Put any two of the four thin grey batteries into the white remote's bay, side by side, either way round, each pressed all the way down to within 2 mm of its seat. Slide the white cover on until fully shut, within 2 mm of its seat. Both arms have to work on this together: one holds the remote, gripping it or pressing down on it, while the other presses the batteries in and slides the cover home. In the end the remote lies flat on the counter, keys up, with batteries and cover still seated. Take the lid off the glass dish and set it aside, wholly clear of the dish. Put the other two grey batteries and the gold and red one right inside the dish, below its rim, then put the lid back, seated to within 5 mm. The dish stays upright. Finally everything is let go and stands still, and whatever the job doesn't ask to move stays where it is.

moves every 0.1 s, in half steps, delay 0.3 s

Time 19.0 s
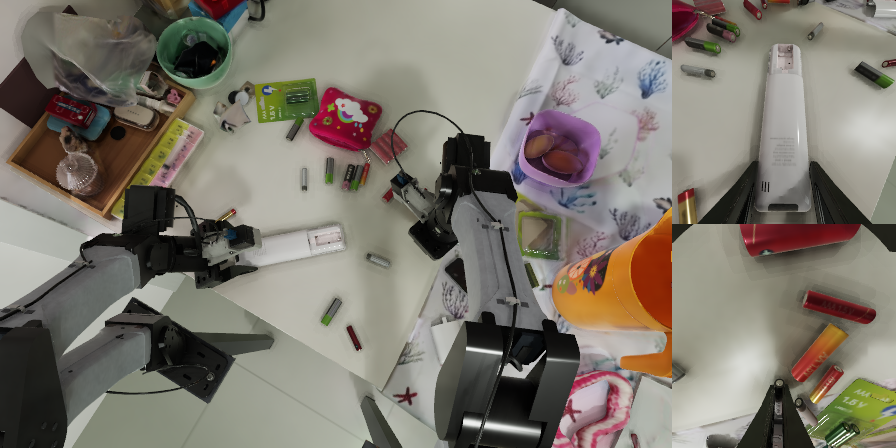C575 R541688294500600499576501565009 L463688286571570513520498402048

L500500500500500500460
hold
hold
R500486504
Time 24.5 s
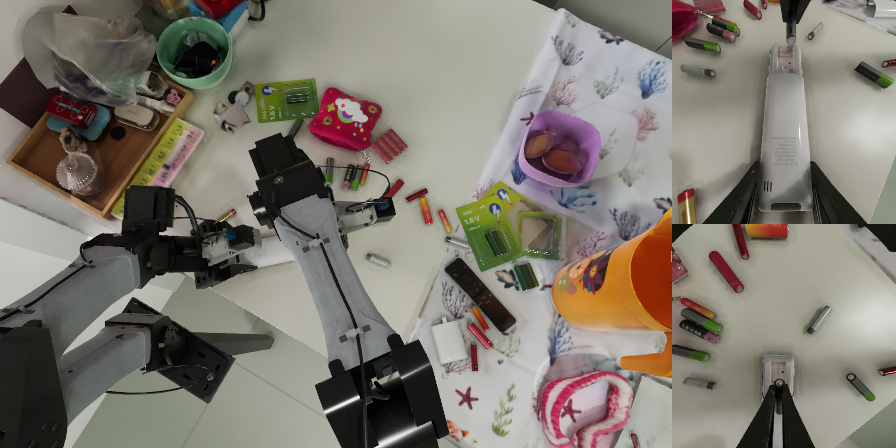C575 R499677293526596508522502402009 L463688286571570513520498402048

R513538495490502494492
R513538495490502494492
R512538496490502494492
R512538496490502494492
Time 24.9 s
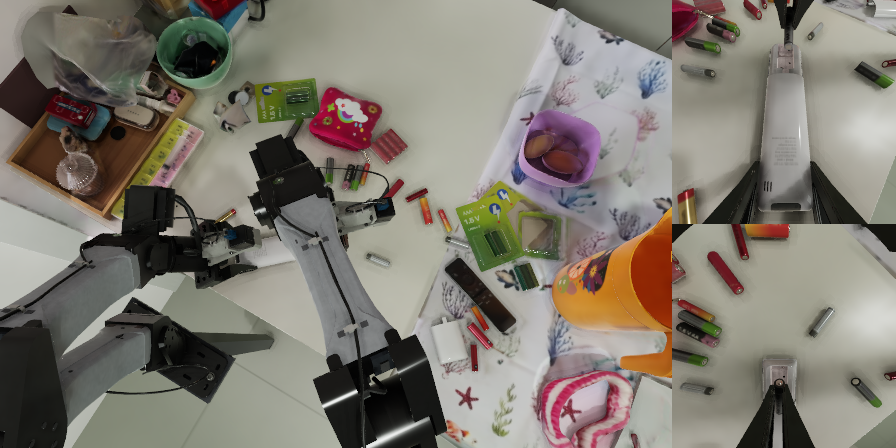C575 R499677294527596508521502402009 L463688286571570513520498402048

R512530496493502495492
R506512499
R504500500
hold
hold
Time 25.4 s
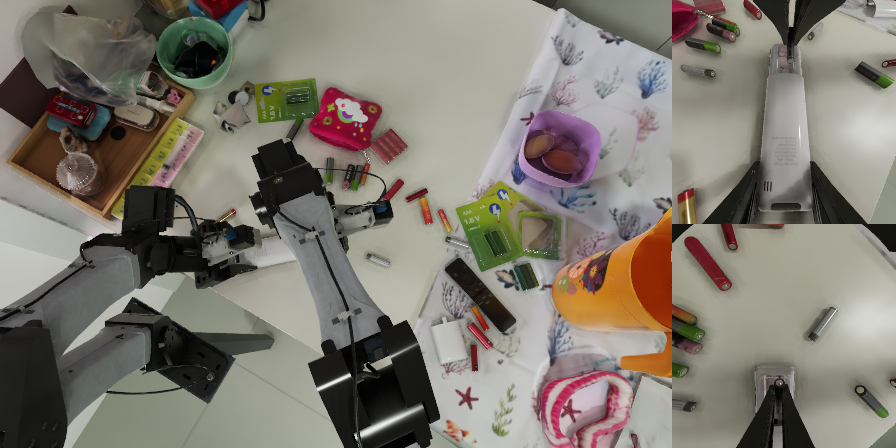C575 R499682293529596504521498402009 L463688286571570513520498402048

R500504500
R500508500
R499512498
R499516498
R495514496
R493512495
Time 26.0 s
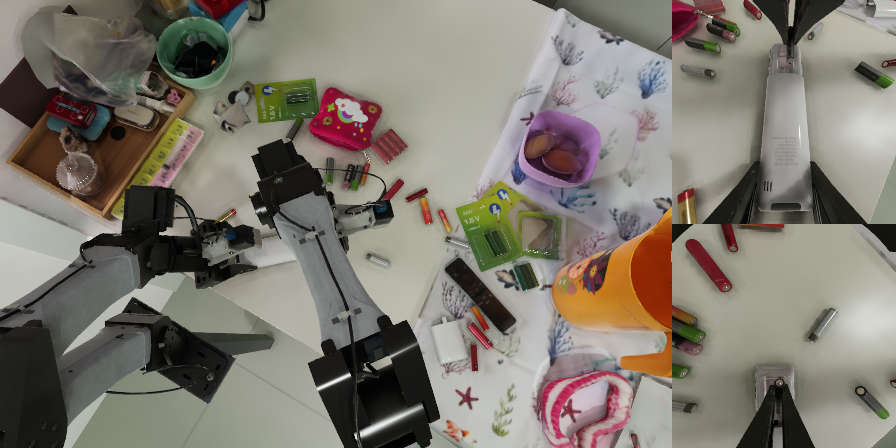C575 R500682294530595505521498402009 L463688286571570513520498402048

R491508496
R490508494
R485506494
R483506493
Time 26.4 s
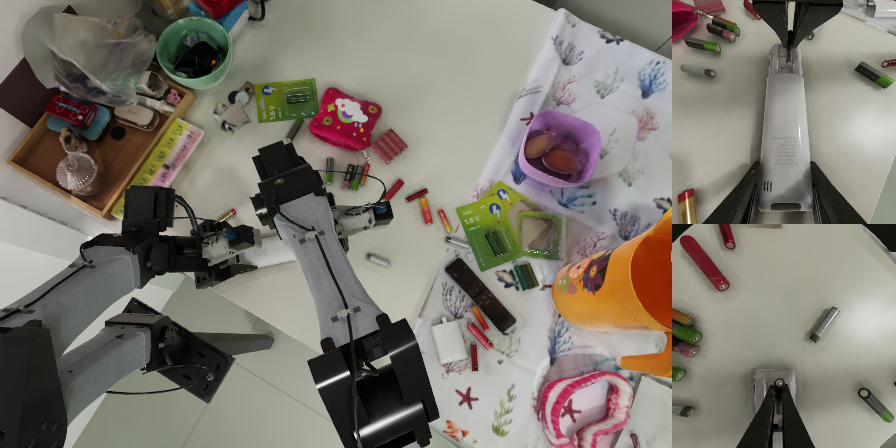C575 R500683293530595505520498402009 L463688286571570513520498402048

R483504493
R485504497
R487502498
R487502498
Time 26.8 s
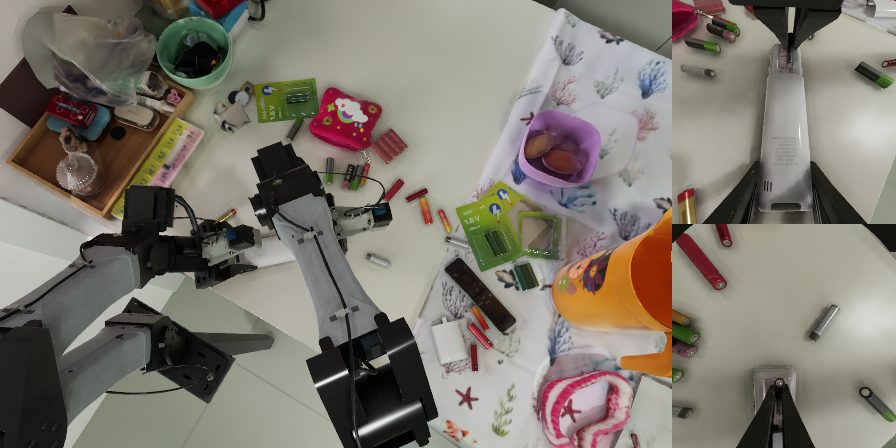C575 R499684293530595504519498402009 L463688286571570513520498402048

R488502499
R488502499
R490502499
R491502500
R494500501
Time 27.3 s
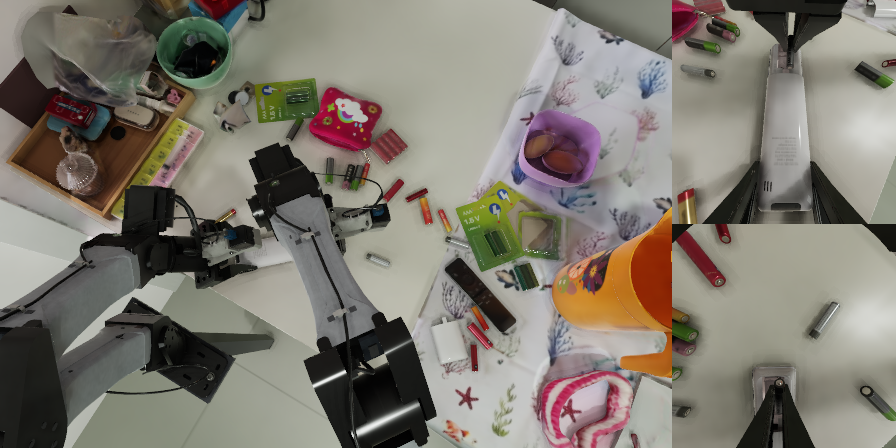C575 R499684293530595504519498402009 L463688286571570513520498402048

R496500500
R496498502
R496498500
R496498502
R496498502
R496498502
R496498502
R496498502
R496498502
R496498502501500502514
R496498502501500502506
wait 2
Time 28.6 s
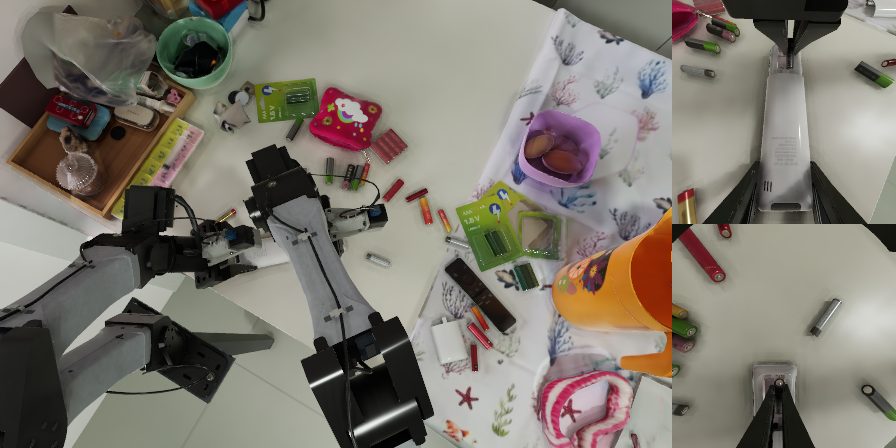C575 R498684293530595505520498402011 L463688286571570513520498402048

R505500502
R505500502
R506500499
R506500499
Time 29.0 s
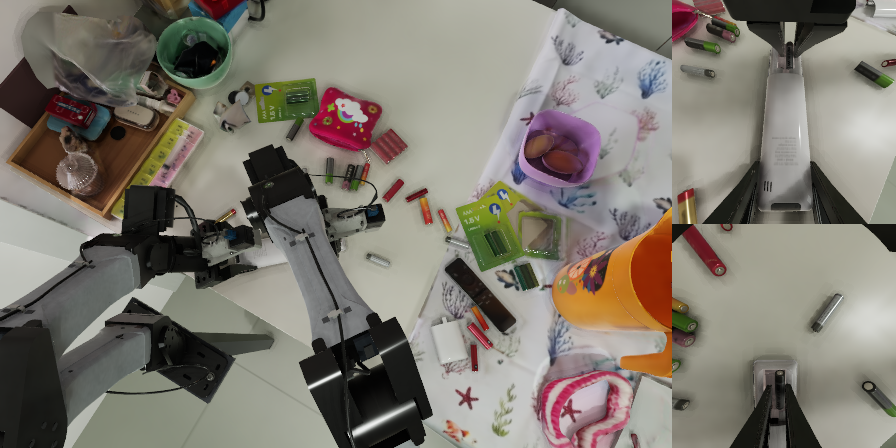C575 R497684293529595505521498402015 L463688286571570513520498402048

R506500499
R508490498497502511500
R509478500494502522500
R506468499493500533500
R509456504494498540500
R502454504498498530500
R494458501502496520500
R490464499502496512500
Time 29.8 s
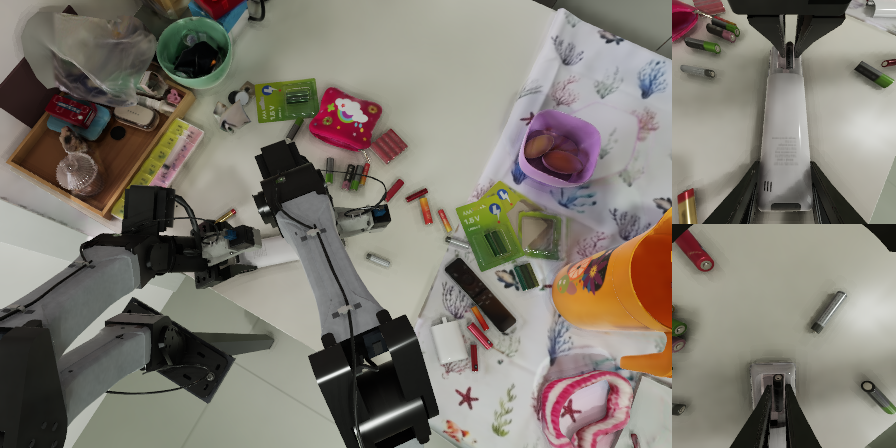C575 R498685293521598500519496402015 L463688286571570513520498402048

R494468501505496509500
R495466503506496506500
R497466504506498506500
R497470504506498503500
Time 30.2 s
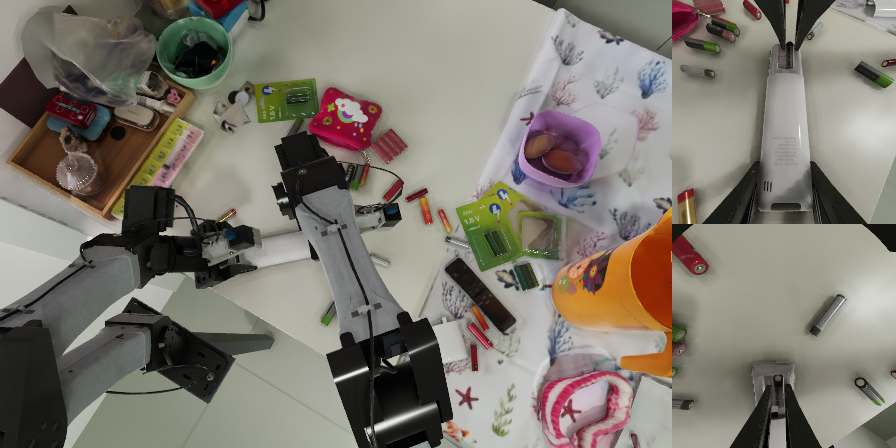C575 R498683293512599497519495402015 L463688286571570513520498402048

R497480504
R499490503
hold
hold
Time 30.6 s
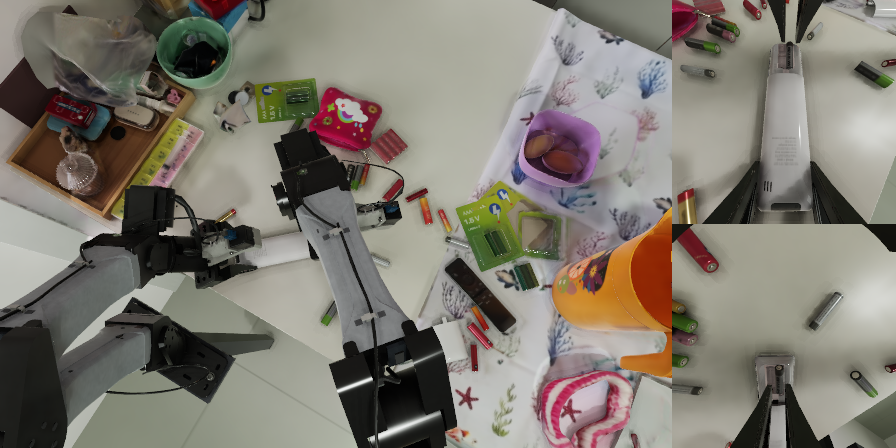C575 R497679293510600500520498402015 L463688286571570513520498402048

hold
R504506498500500500493
R506512494500500500493
R505522493
R506532490
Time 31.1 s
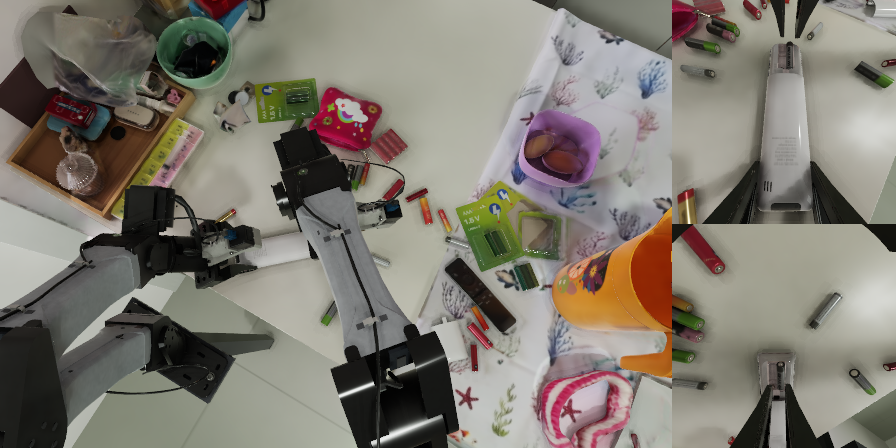C575 R497679293510600500521498402010 L463688286571570513520498402048

R507536487
R507536487495502498500
R505536488495502498500
R507540487495502498500
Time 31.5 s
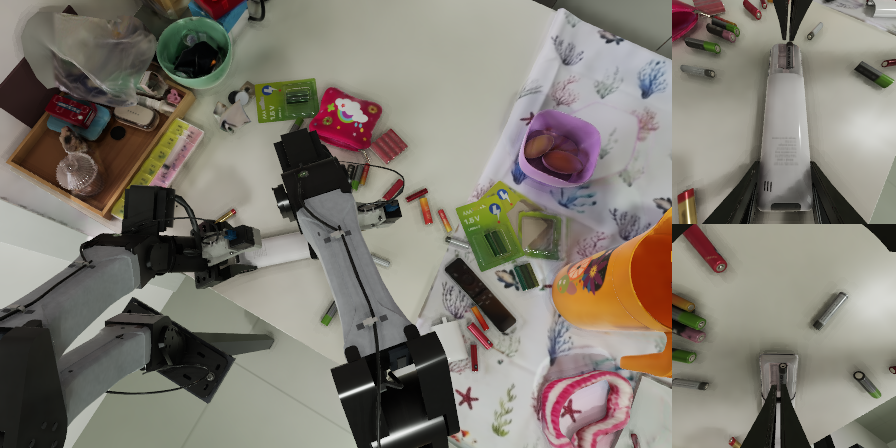C575 R497680294509600502521500402006 L463688286571570513520498402048

R509538486492502498500
R508534485492502498500
R508532485492502498500
R508532485492502498500
